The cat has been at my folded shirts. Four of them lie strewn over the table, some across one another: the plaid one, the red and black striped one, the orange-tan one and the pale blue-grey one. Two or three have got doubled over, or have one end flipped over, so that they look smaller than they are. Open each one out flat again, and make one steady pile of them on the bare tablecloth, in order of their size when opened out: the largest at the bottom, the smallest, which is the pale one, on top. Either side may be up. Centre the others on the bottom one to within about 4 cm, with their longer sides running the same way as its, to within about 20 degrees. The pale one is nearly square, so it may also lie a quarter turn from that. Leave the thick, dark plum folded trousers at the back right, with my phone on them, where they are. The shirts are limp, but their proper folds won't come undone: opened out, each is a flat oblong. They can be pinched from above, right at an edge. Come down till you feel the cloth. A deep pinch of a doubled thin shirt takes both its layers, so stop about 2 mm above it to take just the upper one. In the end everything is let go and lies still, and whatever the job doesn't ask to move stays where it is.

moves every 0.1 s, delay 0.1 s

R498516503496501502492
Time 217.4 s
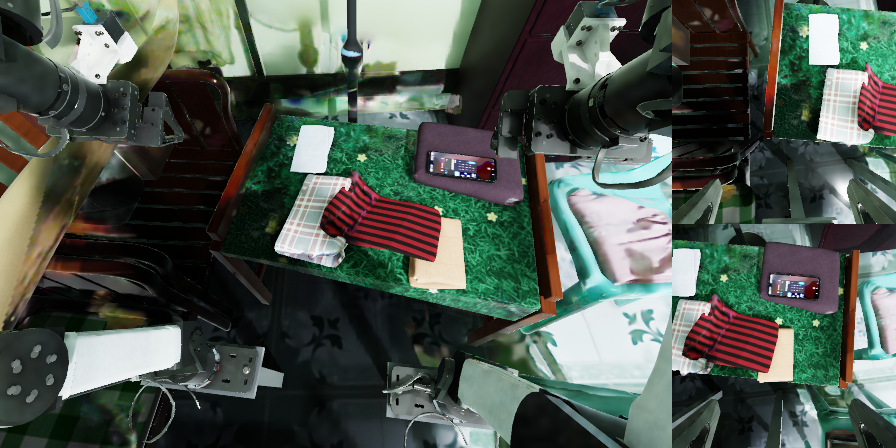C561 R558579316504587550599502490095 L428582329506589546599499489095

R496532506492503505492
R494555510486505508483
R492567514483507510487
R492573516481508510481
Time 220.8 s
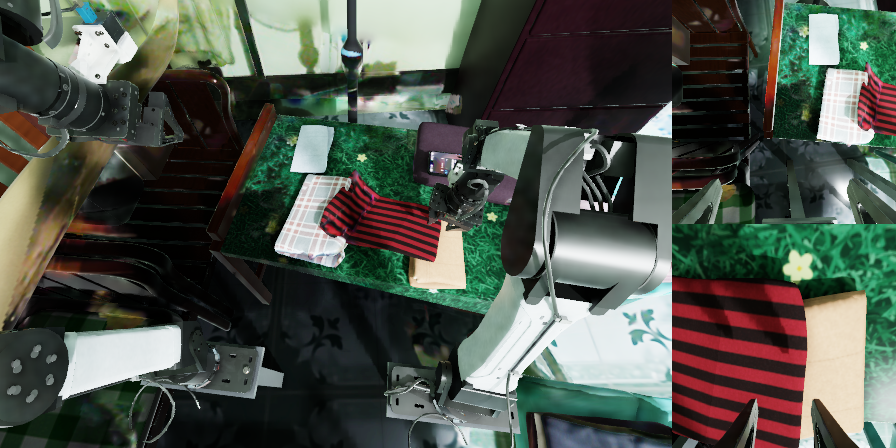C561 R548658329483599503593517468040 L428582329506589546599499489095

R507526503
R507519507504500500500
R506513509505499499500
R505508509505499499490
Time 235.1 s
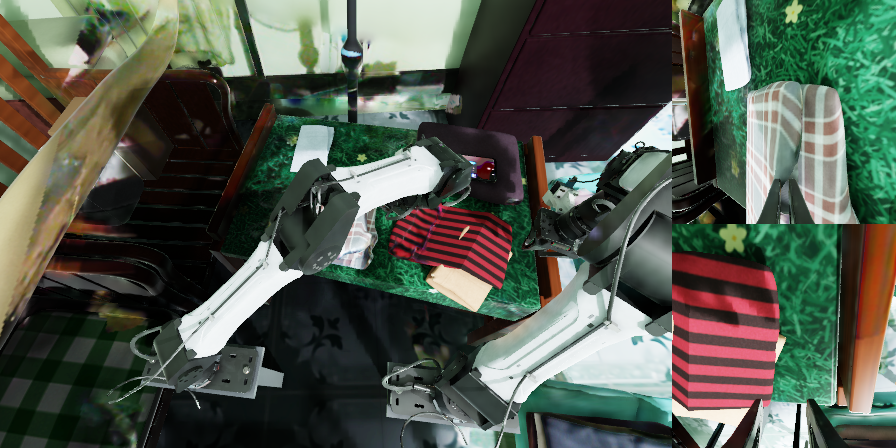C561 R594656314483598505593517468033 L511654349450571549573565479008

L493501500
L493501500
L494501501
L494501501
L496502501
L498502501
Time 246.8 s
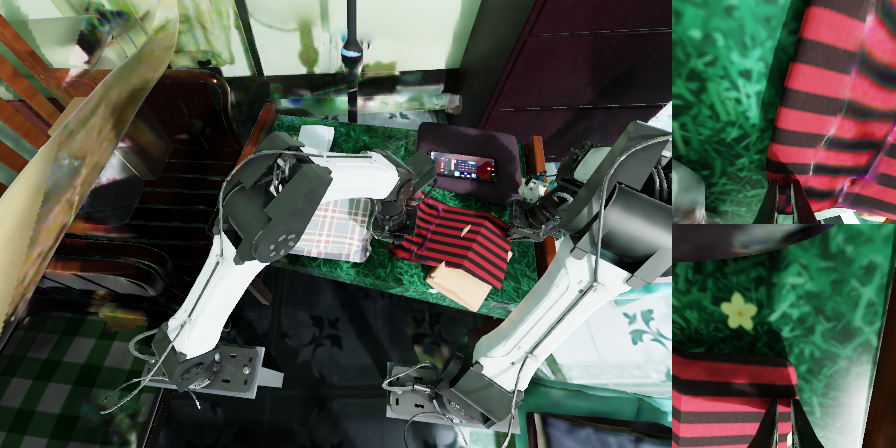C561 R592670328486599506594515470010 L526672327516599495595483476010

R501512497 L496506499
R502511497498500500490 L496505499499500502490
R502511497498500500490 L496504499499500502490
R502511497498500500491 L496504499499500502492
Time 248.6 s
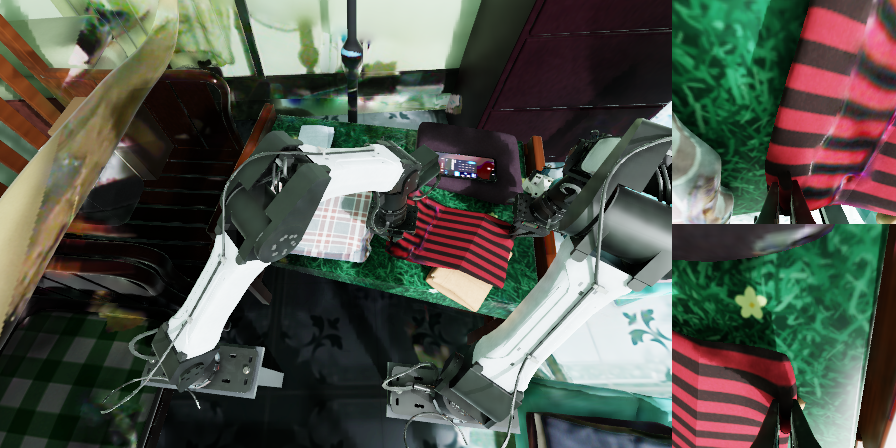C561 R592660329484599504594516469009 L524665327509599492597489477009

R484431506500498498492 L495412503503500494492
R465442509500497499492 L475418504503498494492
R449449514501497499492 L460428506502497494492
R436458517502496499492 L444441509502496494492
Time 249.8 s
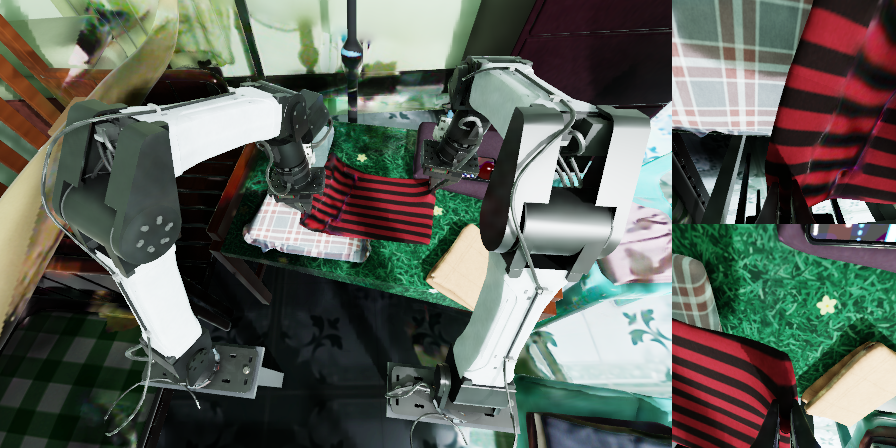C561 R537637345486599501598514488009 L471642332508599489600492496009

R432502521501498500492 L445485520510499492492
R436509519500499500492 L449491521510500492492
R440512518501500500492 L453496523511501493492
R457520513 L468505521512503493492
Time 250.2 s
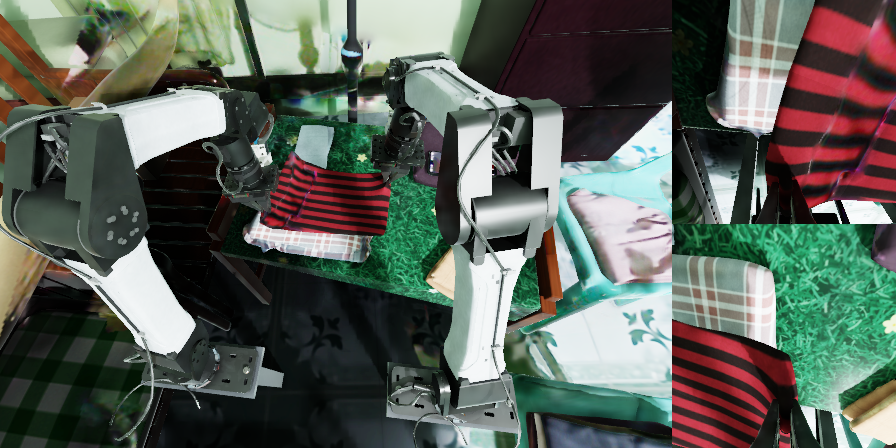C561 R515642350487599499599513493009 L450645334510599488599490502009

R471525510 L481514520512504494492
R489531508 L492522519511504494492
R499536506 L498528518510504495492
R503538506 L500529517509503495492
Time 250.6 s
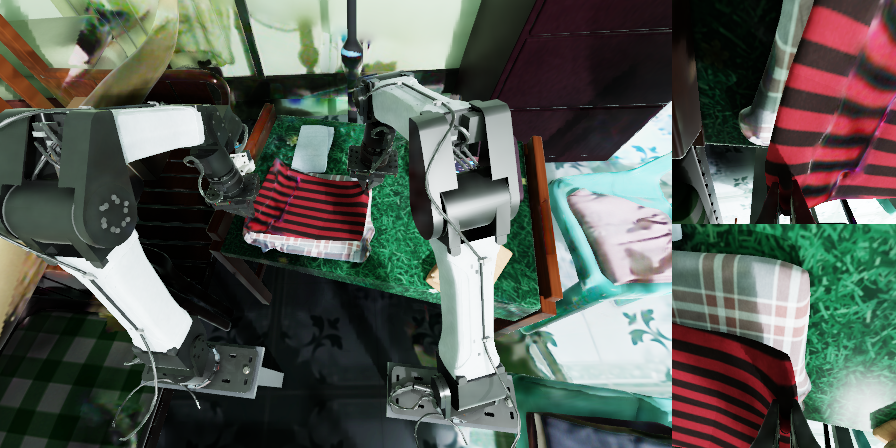C561 R509653350487599497599512491009 L443655335511599490599489500009

R504536509504500501492 L499526517510502495492
R503525511505499501492 L499515519510501495492
R502515511505498500492 L500507519510502496492
R503506510504498500492 L501498518510502497492
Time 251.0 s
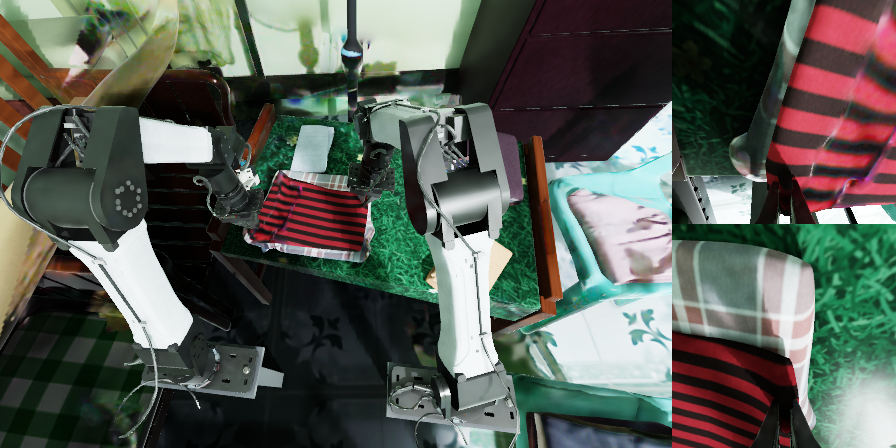C561 R508663350486599498599514490009 L443664335514599490599486501009

R504502506503498499492 L501495515508502498492
R504501504 L500493512507502498492
R504501503 L500493511506502498492
R504501501 L500492510506502498492
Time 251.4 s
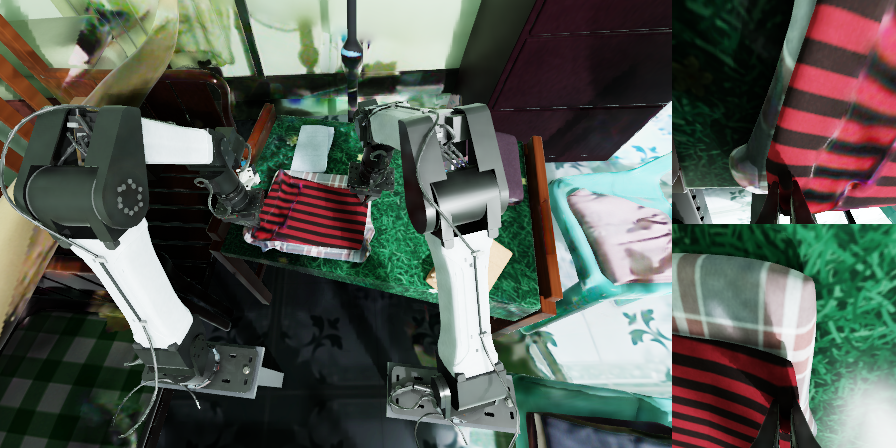C561 R508663352485599500598514490009 L443665336514599493599485500009

R505501501 L500492510506502499492
R504501500 L500492509506502499492
R503501500 L501492507505502499492
R502501499 L501492506504502499492
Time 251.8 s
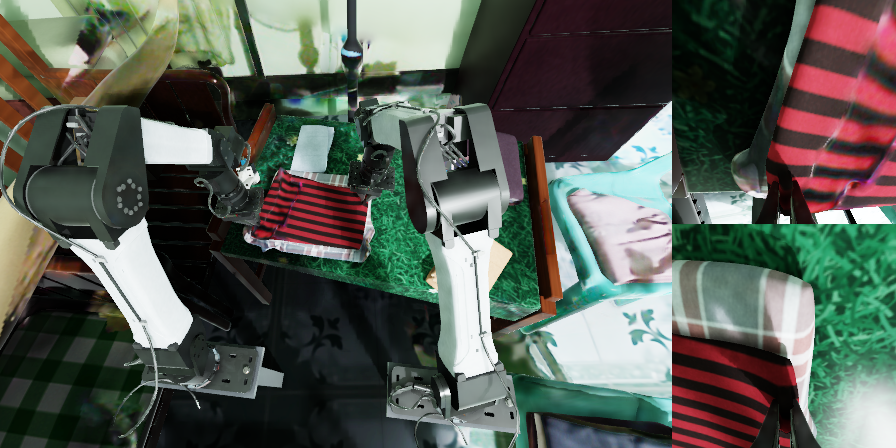C561 R508663353485599501598515490009 L442665338515599495599485499009

L501492505503502499492
R502500499 L501493504503501499492
R501500498 L501495503
R501500498 L500497502
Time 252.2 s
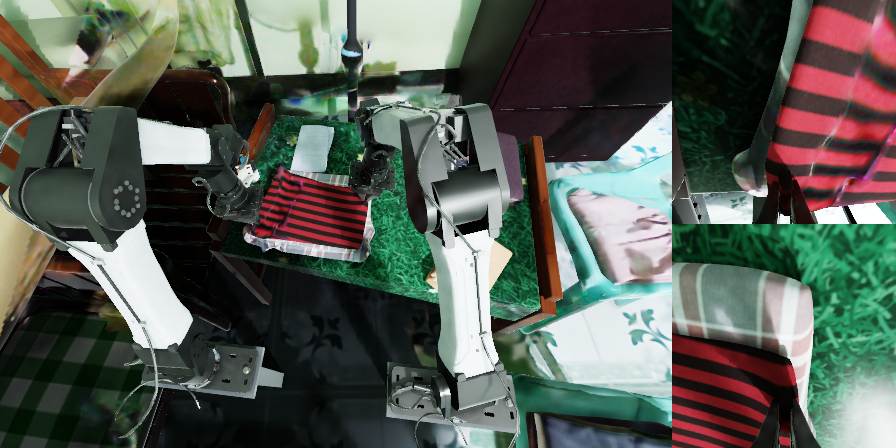C561 R509663353485599501598515490009 L443664338516599497599484498009

R501500498 L500499502
R501500497
R501500497
R501500497
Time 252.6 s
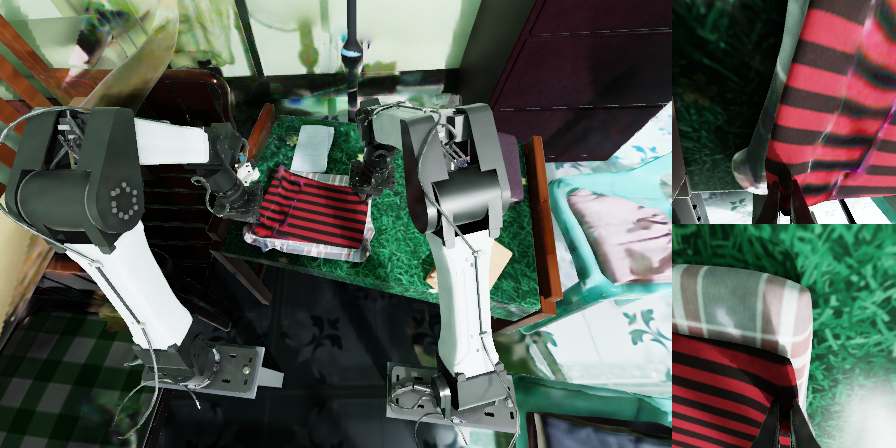C561 R509663353485599502598515491009 L443663339516599498599484498009

R502500497
R502500497
R501500497
R501500497
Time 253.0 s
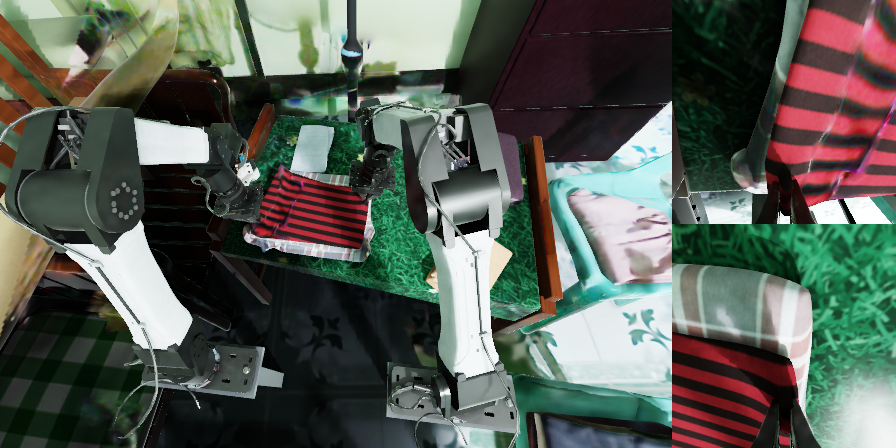C561 R509663353485599502599515491009 L443663338517599497599483498009

R501500497
R501500498
R501500498
R501500498
R501500498
R501500498
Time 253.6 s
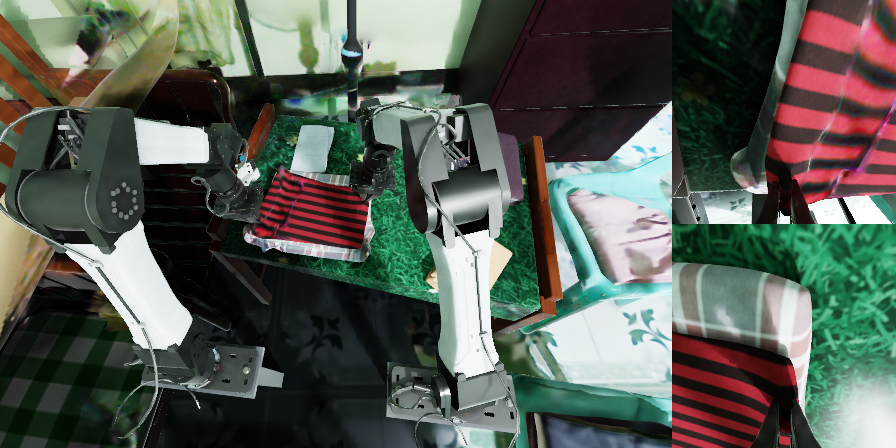C561 R509664353486599501599515492009 L443663338517599497599483498009

hold
hold
R501500499499500500514 L499500500500500501514
R501499499500500500506 L498500500500500501507
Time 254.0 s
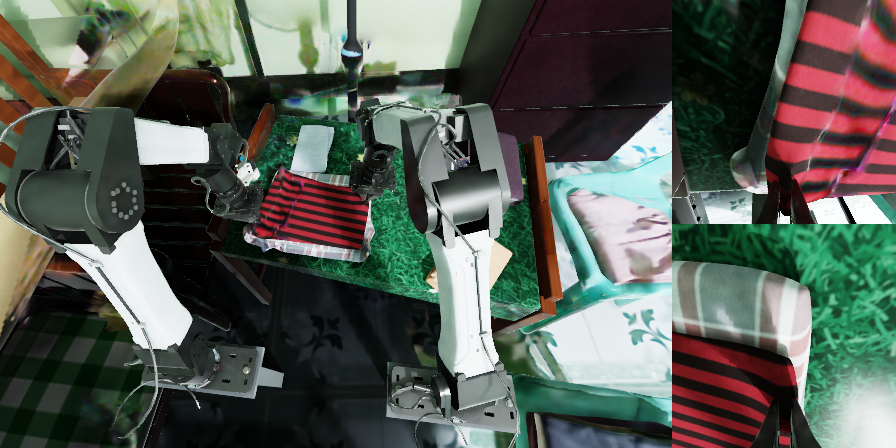C561 R509664353486599501599514493010 L443663338517599497599483497009

R501498501500502501513 L497499500500499501514
R498497508503507503506 L498498498498497499507
R498488510504509503512 L498490498498495499512
R499480511504509503508 L497482498498494499508
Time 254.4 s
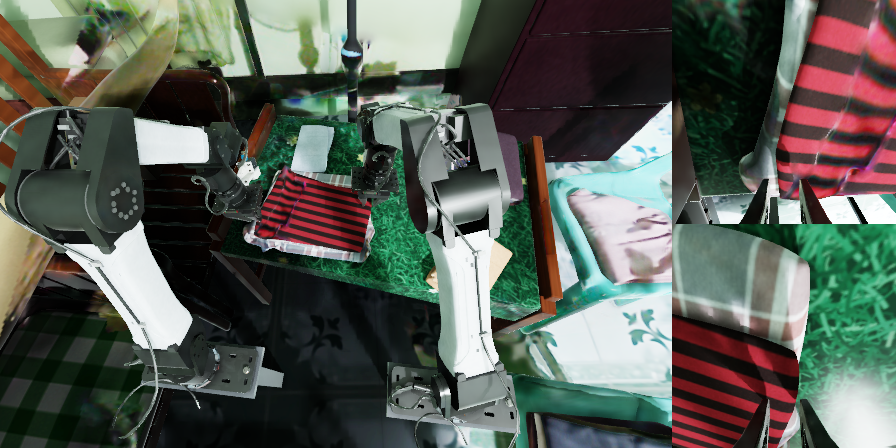C561 R511664349489599496599511500025 L442663340514599499599486492025

R506468509505512503507 L503472495497495499507
R512456509506515503500 L509463493497497499500
R528453503507523500500 L531463490498501500500
R542457493507530497500 L549469487498505502500
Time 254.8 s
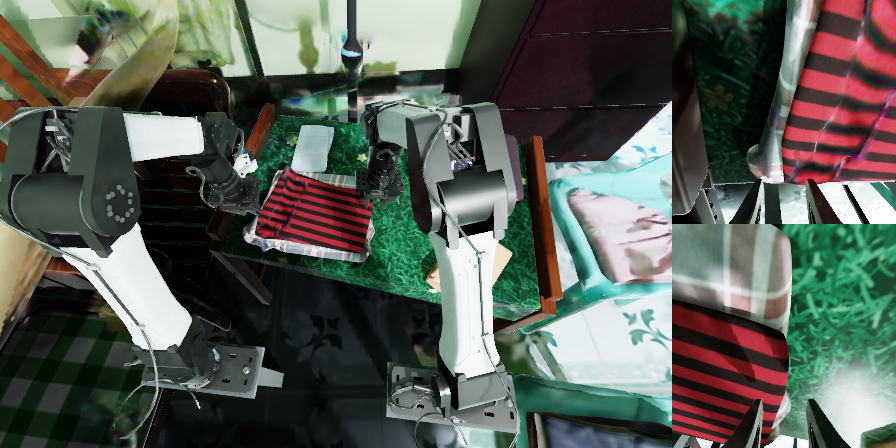C561 R516659346491599493600509496033 L442655342513599500599487490033

R554468482505537494500 L570479481497509503500
R560478477504542493500 L575485480497509504500
R562484478505543492500 L573488482497507505500
R562486480506543491500 L571491485497505505500
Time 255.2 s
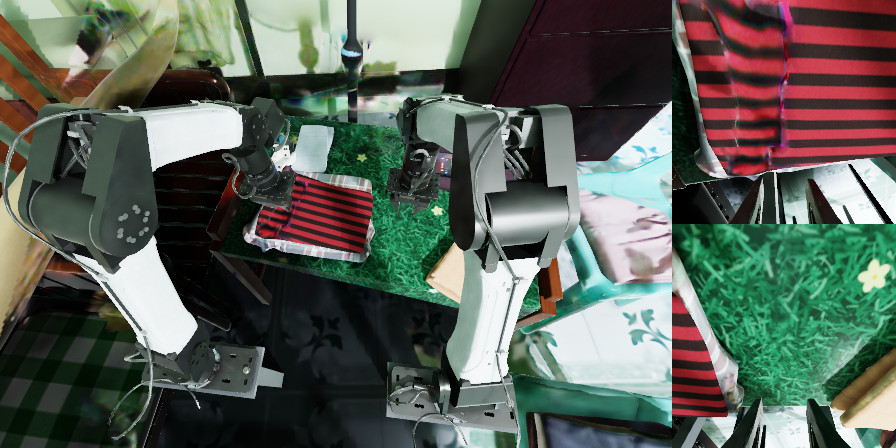C561 R533654335497599490596500473033 L464650339511599500595490469033

R557493486508537491500 L569496484496505506506
R553501490510532492500 L568499482496505508506
R544510496511524495500 L563498481496505508500
R537514502512518497500 L558498482496504508500
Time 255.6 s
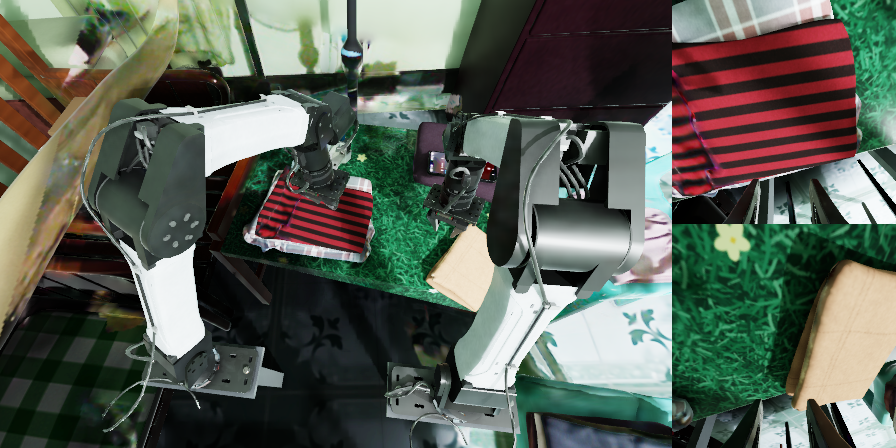C561 R554656321503599484584488447033 L494646338506600502587496450038

R524508514514513497500 L537500484496500507500
R515502521515510497500 L520502485495497507500
R508496526514509498500 L502504486494494506500
R504493526514509498500 L495504490495492505500
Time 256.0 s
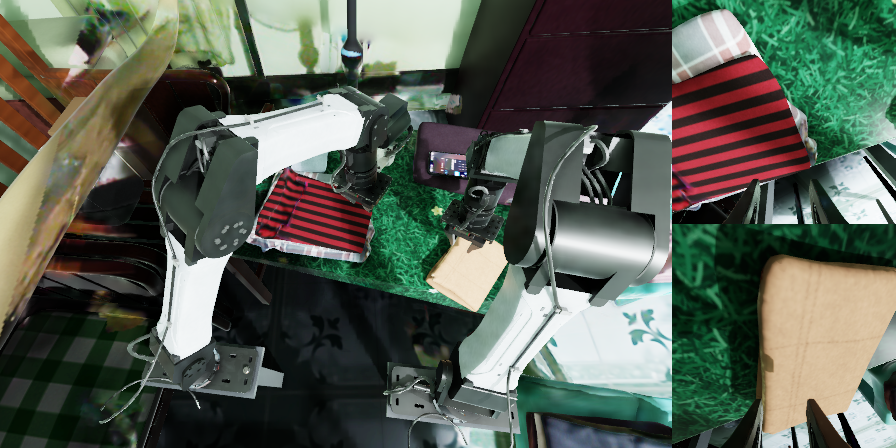C561 R560660318504599485582488444033 L507645336503600502582499443038

R503492524513509498500 L494505490495492504500
R502492523512509499500 L495504491496491503500
R502492522512510499500 L496504491496492503500
R502492521511510499500 L497505492496492503500
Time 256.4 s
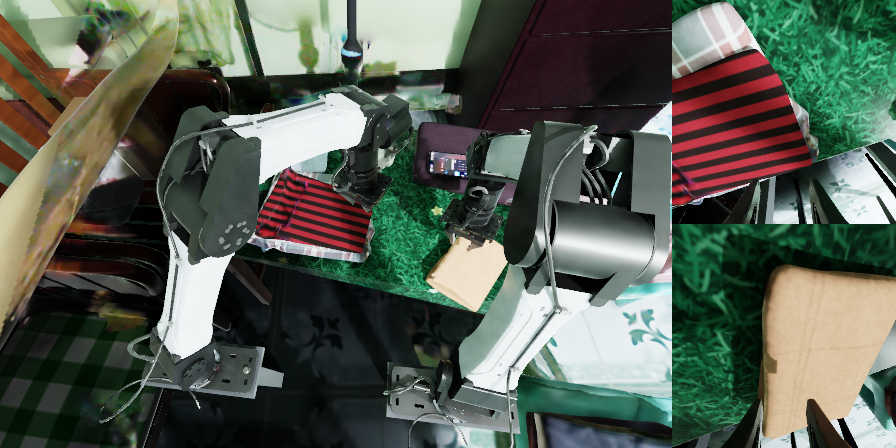C561 R560660319504599487582489444033 L506645336501600501583499444038

R501492519510510499500 L497504493497493502500
R500493515508509500500 L498503495498494501500
R500496511506507500500 L499501497499496500500
R500498507503505500500 L500501498
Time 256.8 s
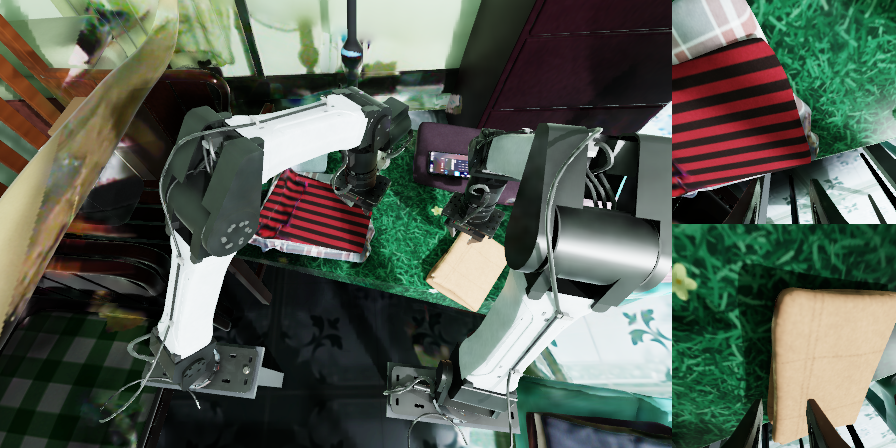C561 R561659323505600494579493439033 L505646335500600499586500449038

R500499504501503500500 L500501498
L500501498
L500501498
hold
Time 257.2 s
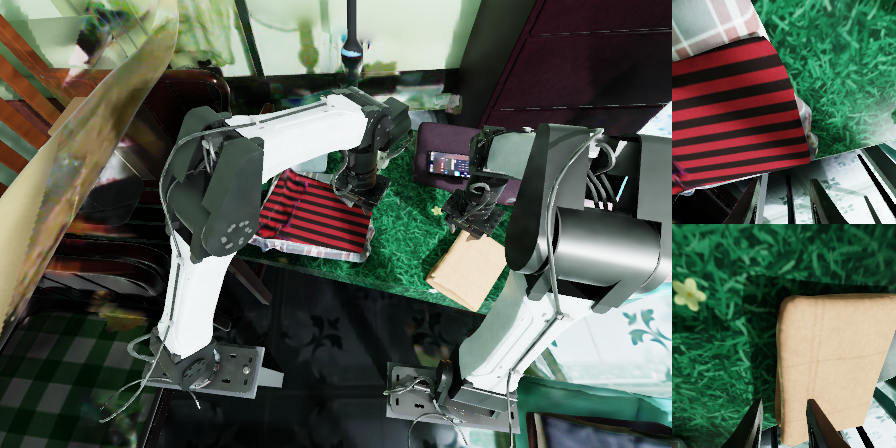C561 R561658324505600496577494436033 L505646335500600499586500450038

R500501498
R500501498
R500501498
R499501498
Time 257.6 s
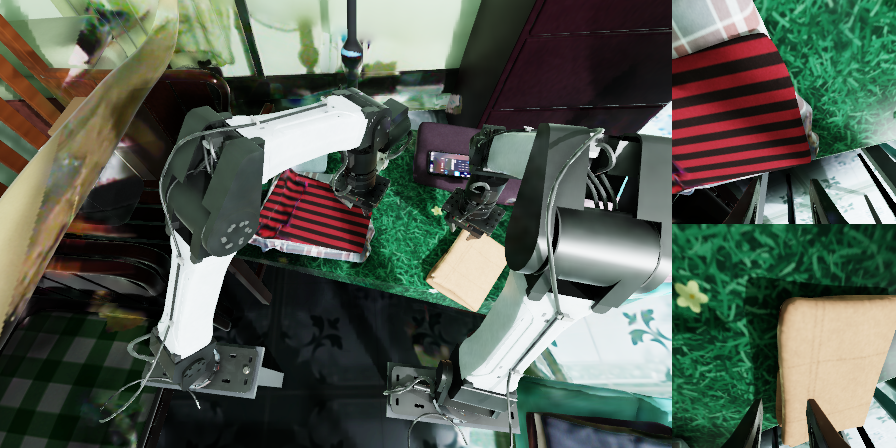C561 R561658325505600496577494436033 L504647334499600498586500450038

R500501498
R500501498
hold
hold
hold
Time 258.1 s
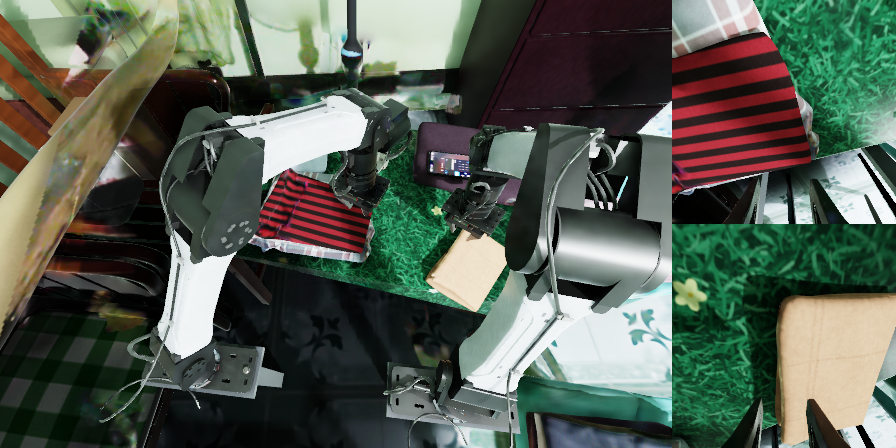C561 R561658324505600495577494436033 L504647334499600498586500450038

R502508498
R504514496
R504520495
R503526493
R502525494
R501521496
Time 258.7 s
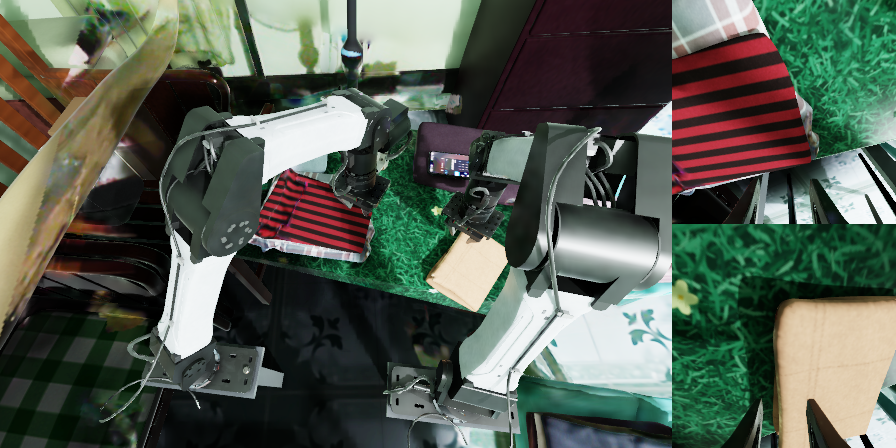C561 R561663324504600495577493437033 L505647334499600499586500449038

R502515498
R501513497
R501512496499500500489
R501511494498500500489
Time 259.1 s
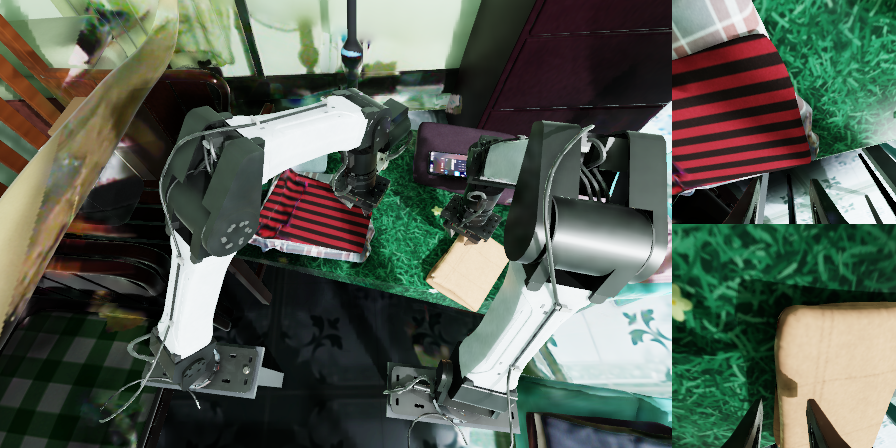C561 R561664325505600497577494437031 L505647334499600499586500449038

R501510493498500500489
R501510493498500500495
R500510493498500500492
R501510493498500500494
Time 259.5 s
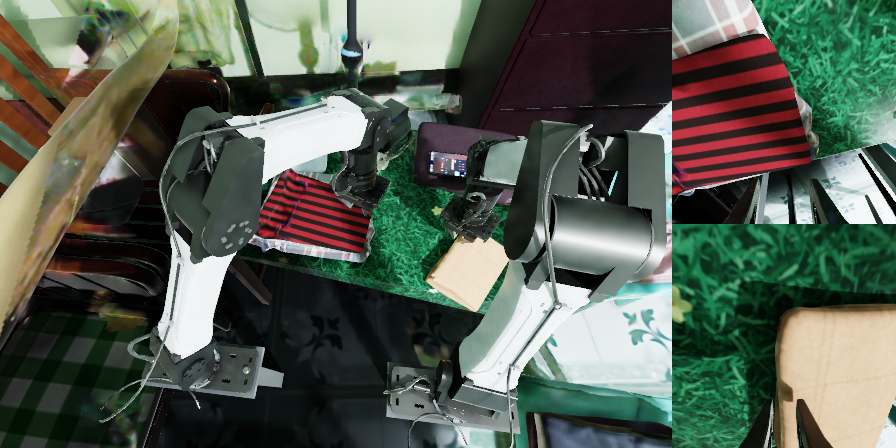C561 R561665325505600497577494437017 L505647334499600499586500449038

R501508494498500500494
R501504497
R501502499500500500495
R501502499
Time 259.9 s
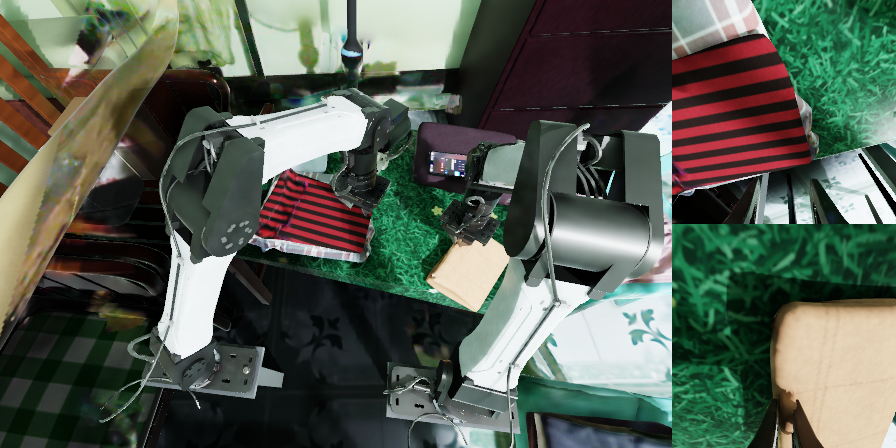C561 R561667323504600495577494437011 L505647334499600499586500449038

R501502499500500500490
R501502499499500500490
R500502498499500500491
R500501499
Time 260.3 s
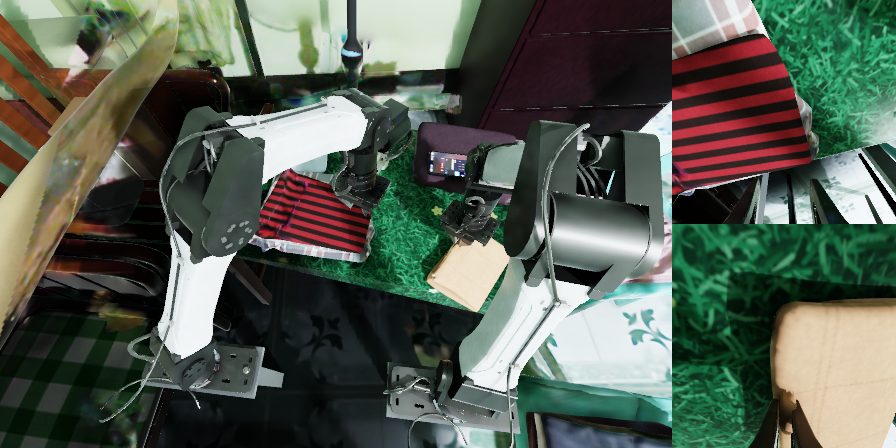C561 R561667323504600495577494437010 L505647334499600499586500449038

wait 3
R495494503500498500491
R489486507500495500491
R482480511501491502491
R476474515503488503491
R483466512508489511491
R492457508514492518491
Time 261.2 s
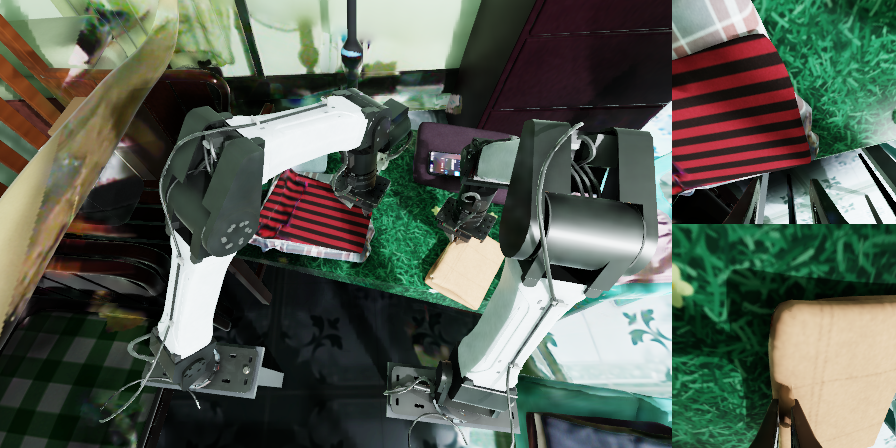C561 R558665324504600494582493443010 L505647334499600499586500449038

R507447500519495525491 L506501498
R517443493523497529491 L511502496499500498500
R520449485523495531491 L530507488498500495500
R518456481523493533491 L548512483498499491500
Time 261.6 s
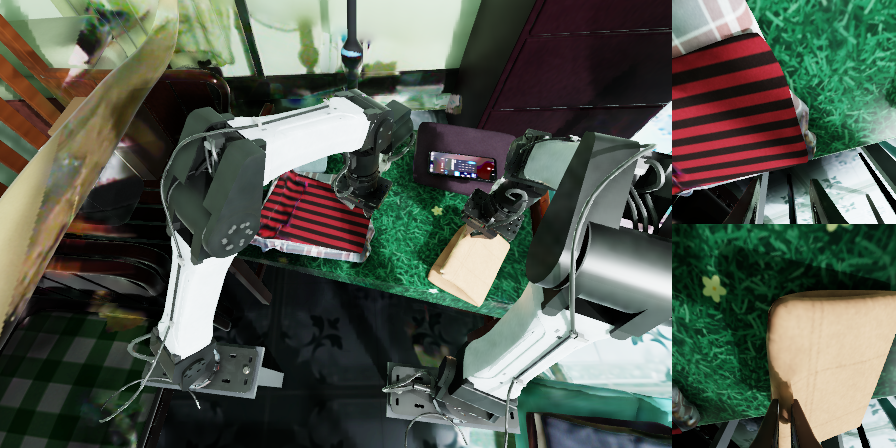C561 R566654323483598510580519443010 L506647333500600498586499448038

R514464483523491531491 L565518477497498488500
R513465487523491529491 L575525474496498487500
R504473496519491522491 L575531475495497488500
R496478501515492516491 L572533477495496488500
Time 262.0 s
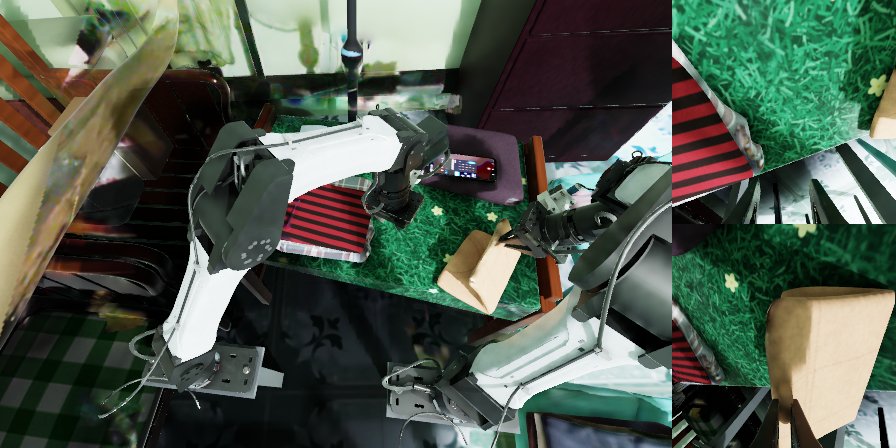C561 R577648314457587525570550448010 L525650325510599497583490446038

R490480505511494509491 L562535482496495491500
R488481507508495506491 L554537485497495494500
R490483507506497504491 L539532492498495497500
R492484508505498504491 L526526496498496498500
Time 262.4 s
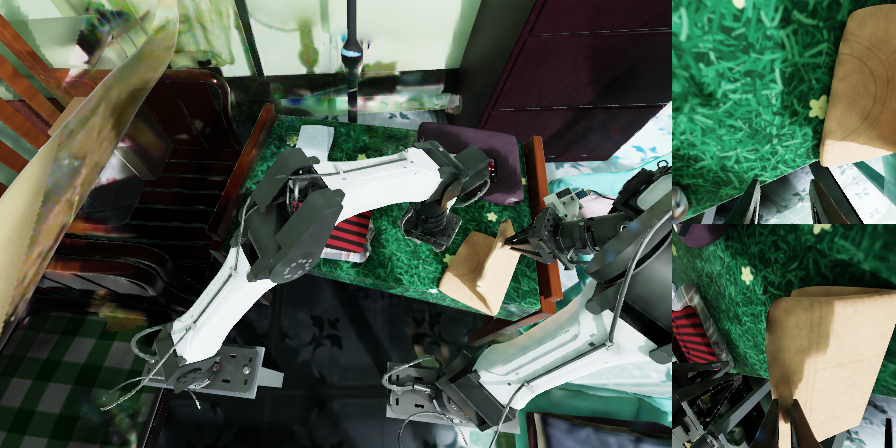C561 R578646313450582529568558455009 L544659317518598494582482446038

R492484508505499504491 L512518500498496499500
R493484508505500504491 L507512502499497500500
R494485507504500504491 L504510504499497500500
R496488506503500502491 L504511504
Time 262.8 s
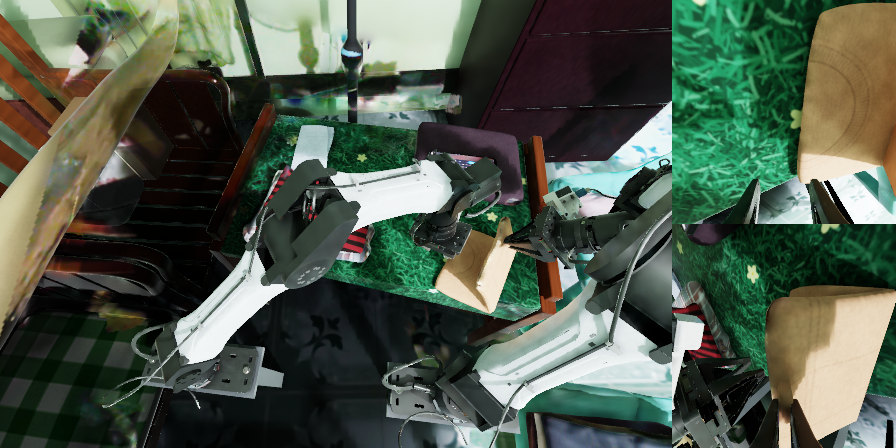C561 R577645314448580530567560457009 L548661315519598494583480447038

R497491505 L502512503
R498495503 L501513503
R499497501 L500512502
R501497500 L500507502
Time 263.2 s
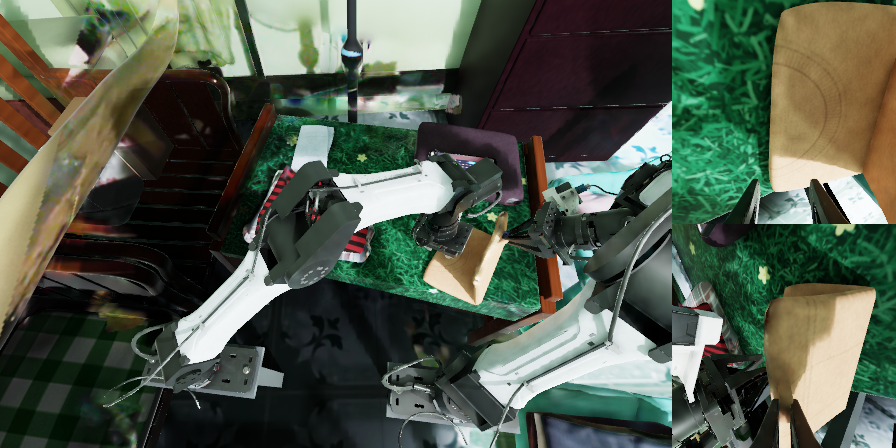C561 R576643315446578531566562458009 L549663315519598494583481448038

R501497500 L501502502
R501498500 L501498502
L500498502
L500498502
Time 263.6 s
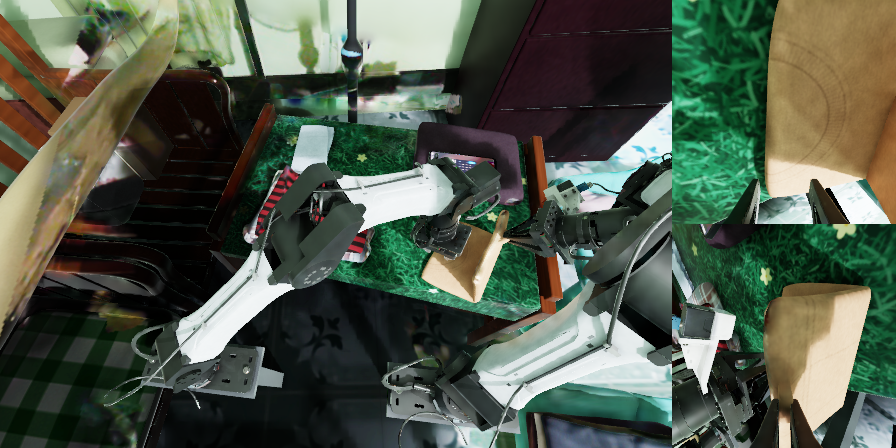C561 R576642315447578532566562459009 L549665315519598493584481449038

L500498502
L499498502
L500498501
hold
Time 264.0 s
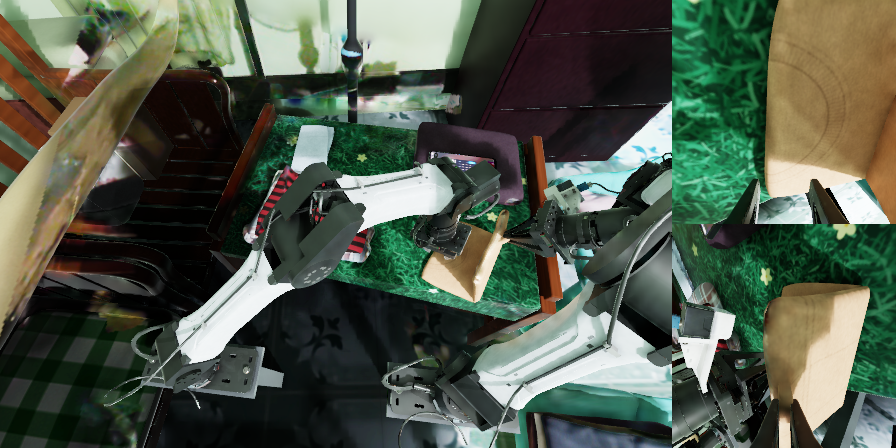C561 R576642315447578532566562459009 L549665316519598493584480449038

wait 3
L500505502501503499500
L500512503501506499500
L500518503501506499500
L497525502500505500500
L495528499499504502500
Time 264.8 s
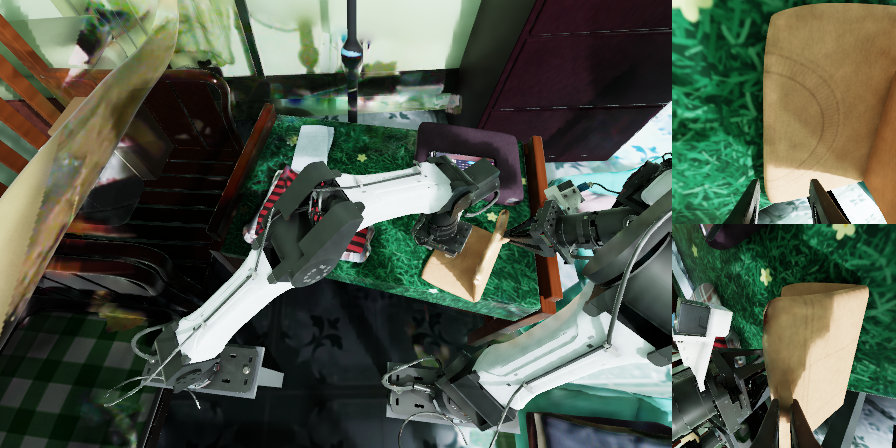C561 R576642315447578532566562458009 L550665317522597495582479447038

L494528497499503503500
L494524496499502503491
L495519496499502502491
L495517497499502502488
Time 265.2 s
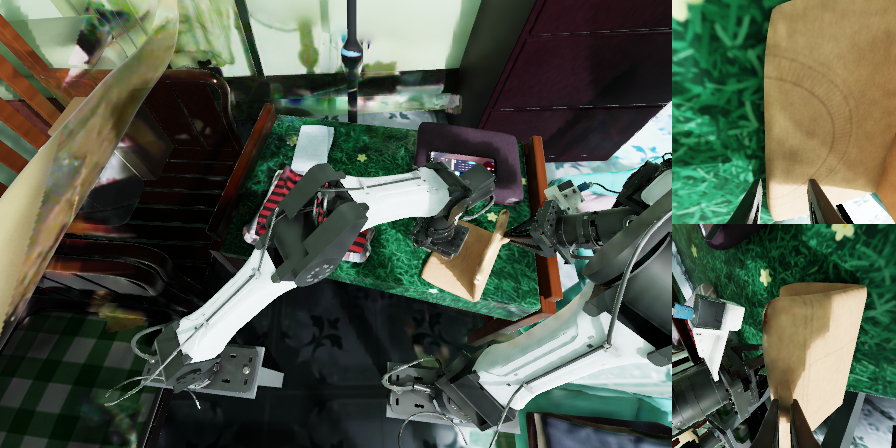C561 R576642315447579532567562458009 L550669318522597494581479446031

L495516497499502503493
L494516496499502503491
L494515496499501503494
L494513496499501503491
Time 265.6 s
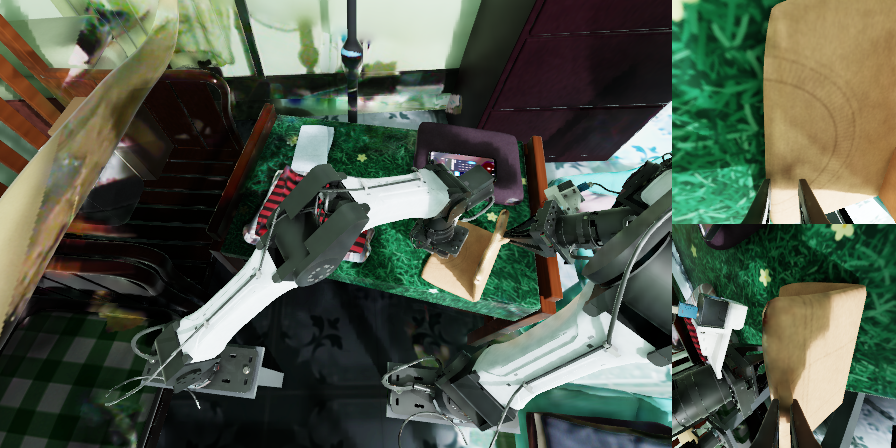C561 R576642315447579532567562458009 L550670318522597494581479445021

L494513496499501502494
L495512497499501502493
L495511497
L495509496499501502495
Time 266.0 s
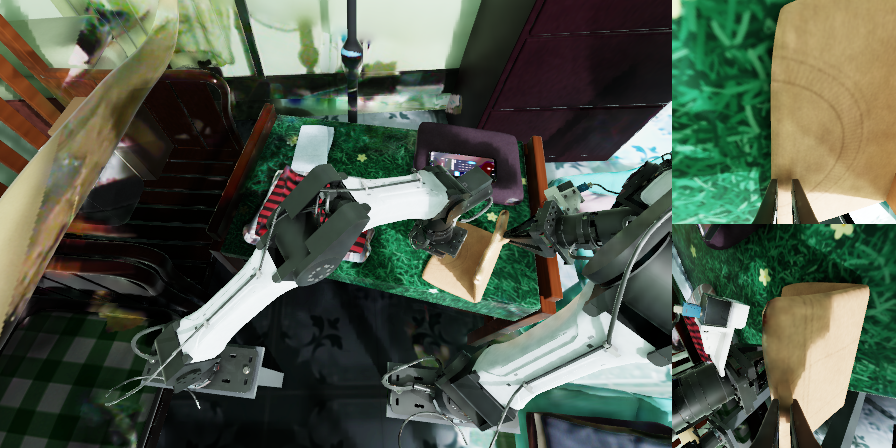C561 R576642315447579532566562458009 L550671318522597494581479445011

L496508496
L496508496499501502491
L496507496499501502492
L496506496499501502492
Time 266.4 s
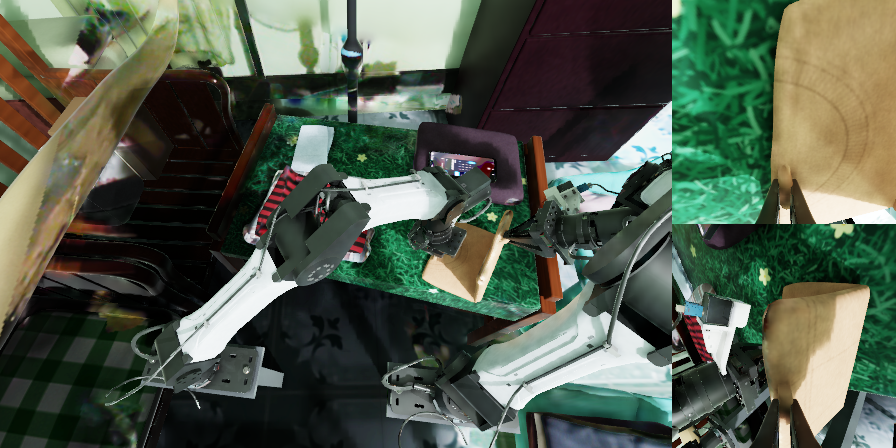C561 R576642315447579531566562457009 L549671318522597494581479445009

L496506496
L496506496499501503492
L496506496
L496506496
L497506497
L497506497
L497506497
L497506497
R502501499501500501492 L492496502499500501492
R502501497502500502492 L487486506
R503502496503500504492 L477473510
R503502494504500506492 L469458515500501501492
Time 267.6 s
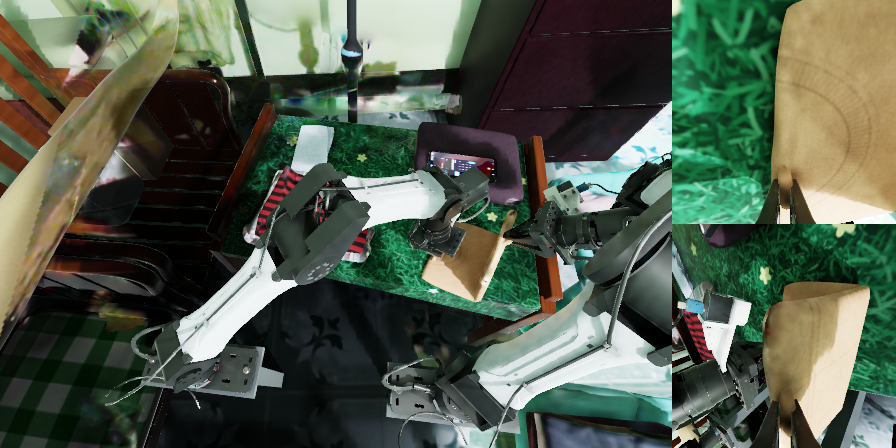C561 R576642314446578531566562458009 L549671318523597493581477446009

R503503494505500508492 L462446519
R502504496506500509492 L462435521
R500503498506500510492 L465428519
R499501499506500510492 L466426517502501498492
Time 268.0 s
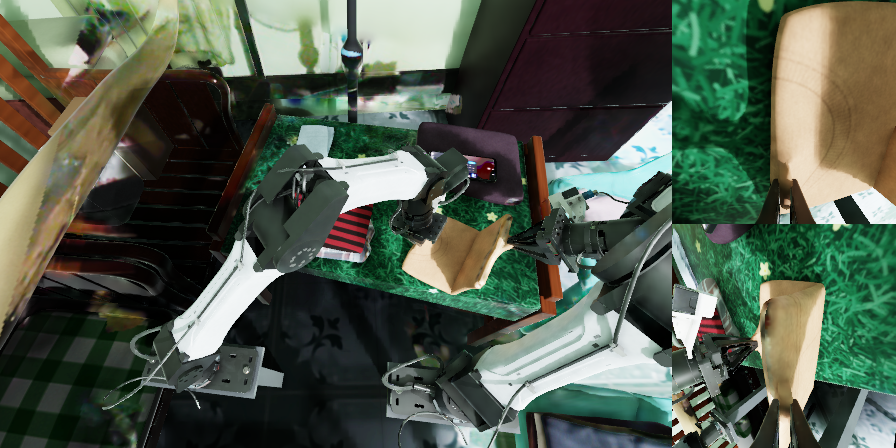C561 R577643312443575533564566460009 L538664324519598492581480445009

R490495504505499510492 L461430516501499498492
R481490508504498510492 L455434516501497498492
R464484517503496508492 L445441515501494498492
R450480526502495507492 L438445514501492498492
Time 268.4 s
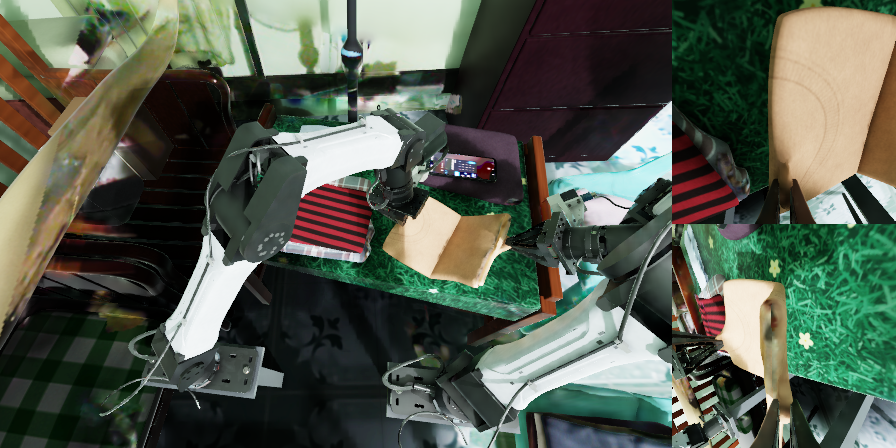C561 R575643312438571535562571466009 L525651329518598492583481447009

R438479531500494506492 L433453514502491497492
R437480534500495504492 L434458517504491496492
R438486534499495504492 L436464518505492495492
R439491535499496504492 L439468520506492494492
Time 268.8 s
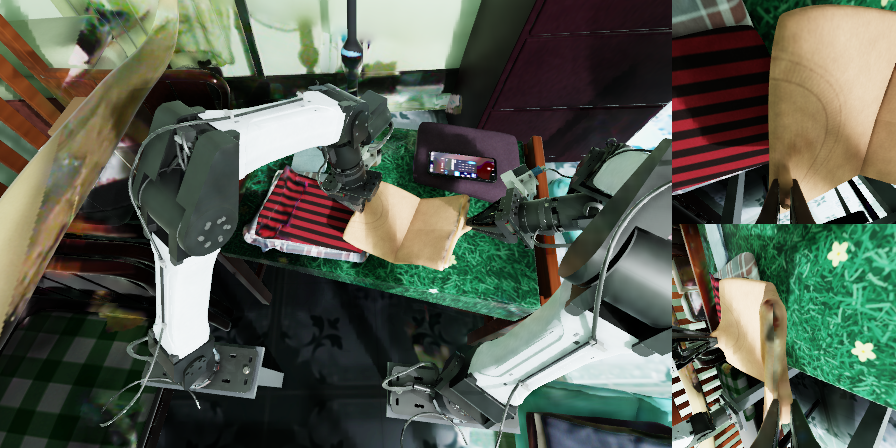C561 R555638321433569527565572476009 L502644333516598491589482458009

R439495536498496504492 L441472520506492494492
R439496536498497504492 L442475521507492494492
R439498538499497503492 L443478522508492494492
R439500539499496504492 L443480523509492495492
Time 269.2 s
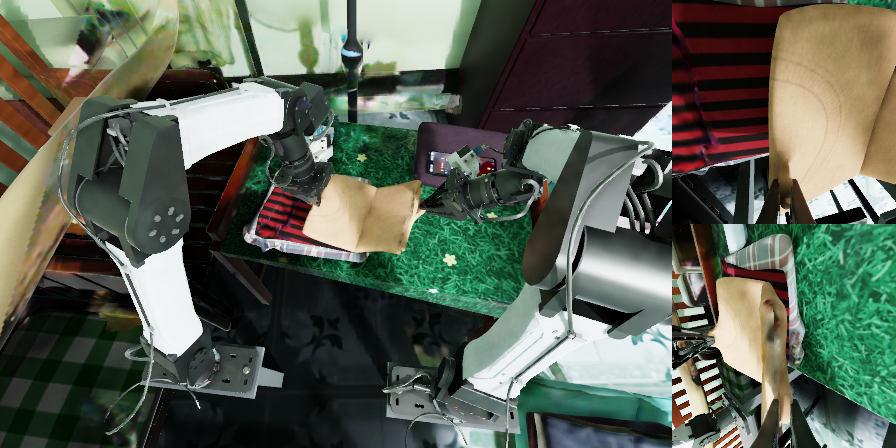C561 R531638332430569517567572484009 L476643337517598490594481470009

R440507540499497504492 L445485525510492495492
R440514540498498504492 L446489526510493495492
R447523534498500504492 L454499524509495495492
R455528531498501503492 L461505524509497496492
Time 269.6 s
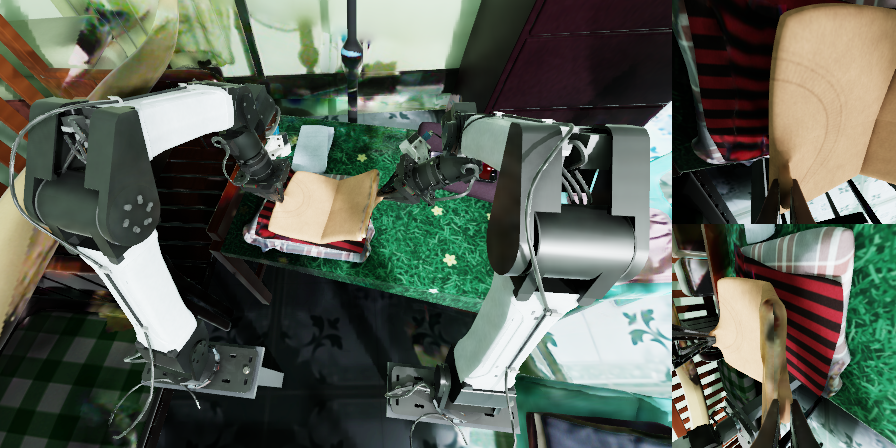C561 R513640340428569512568572490009 L458645341518598492596481478009

R473535523498503503492 L477515521509499496492
R487539518499504502492 L489524519508500496492
R497540513500504502492 L497527517508500497492
R502541509500504502492 L499526515508500497492
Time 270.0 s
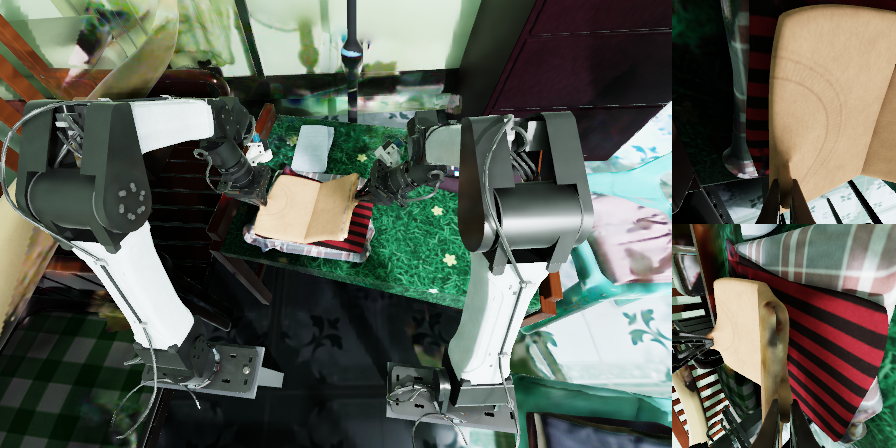C561 R504651344428568509567573490009 L449654344519598495596480481009

R502534507499503502492 L502515514507500497492
R501527507499503502492 L505506513507501496492
R499517506499503502492 L506497512506500496492
R499512504499502502492 L507494510505501496492
